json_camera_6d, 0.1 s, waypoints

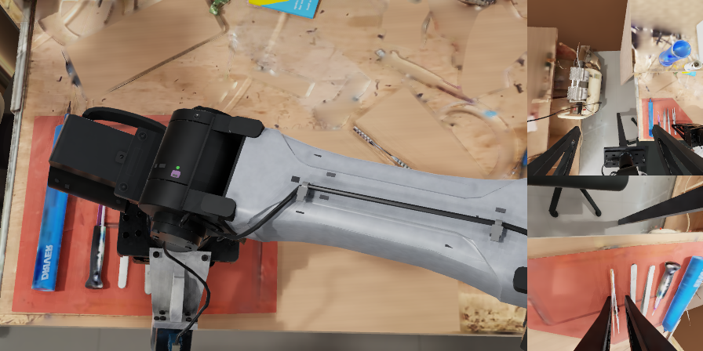R -87 65 704, -19 29 94, -98 -9 -17, 20. L -402 -140 488, 7 -19 98, 100 1 -7, 95. Camera 702, -7 -30 -95
{"right": {"position": [-0.087, 0.065, 0.704], "rotation": [-0.034, 0.952, -0.306, -0.982, -0.090, -0.169], "gripper": 0.020}, "left": {"position": [-0.402, -0.140, 0.488], "rotation": [-0.004, -0.981, -0.192, 0.998, 0.009, -0.069], "gripper": 0.095}}

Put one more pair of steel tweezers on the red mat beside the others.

{"right": {"position": [-0.084, 0.057, 0.676], "rotation": [-0.036, 0.950, -0.311, -0.988, -0.081, -0.132], "gripper": 0.021}, "left": {"position": [-0.402, -0.140, 0.488], "rotation": [-0.005, -0.981, -0.192, 0.998, 0.009, -0.069], "gripper": 0.095}}
